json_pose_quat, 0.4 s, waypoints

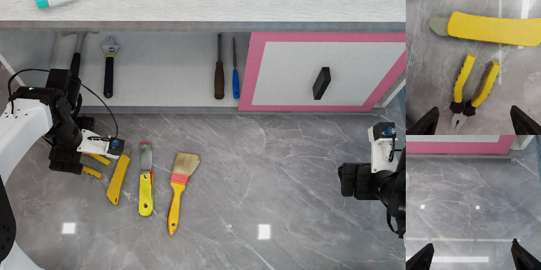R 262 -345 121, 57 0 -82, 0 -100 0, 92. L 323 281 63, 0 1 -100, -99 13 0, 85. Camera -1 -9 879, 42 1 -91, 0 -100 -1
{"right": {"position": [0.262, -0.345, 0.121], "rotation": [0.000, -0.954, -0.002, -0.299], "gripper": 0.092}, "left": {"position": [0.323, 0.281, 0.063], "rotation": [0.002, -0.661, 0.751, 0.003], "gripper": 0.085}}

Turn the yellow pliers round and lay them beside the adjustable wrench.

{"right": {"position": [0.262, -0.345, 0.122], "gripper": 0.093}, "left": {"position": [0.324, 0.282, 0.072], "rotation": [0.001, -0.925, 0.381, -0.001], "gripper": 0.086}}
